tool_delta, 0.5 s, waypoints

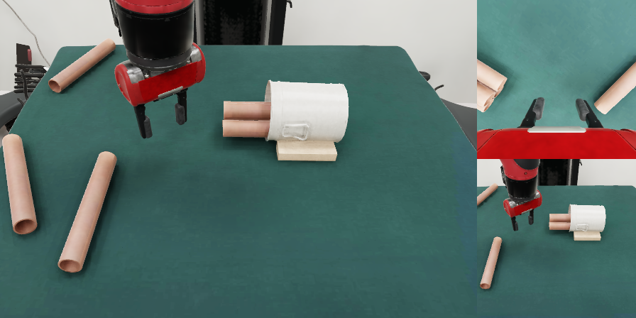R -87 330 424, 0 100 4, -80 2 -60, 41. Camera 404, 2 68 73, 100 -3 0

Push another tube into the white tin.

R467592524499504573501
